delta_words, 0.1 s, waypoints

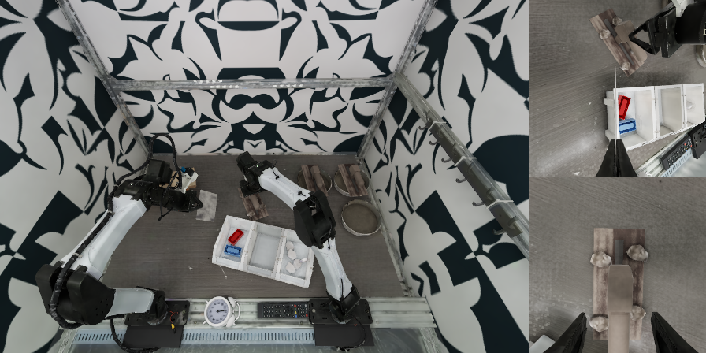R -58 793 562, -14 92 38, 93 0 37, 58. L -230 678 418, 50 81 31, 86 -44 -26, 2. Camera 897, 0 78 63, 100 0 0

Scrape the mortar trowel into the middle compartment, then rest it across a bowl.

R left 6 down 42 away 18 tipaway 0 open 1 L right 1 down 1 tipaway 0 close 2
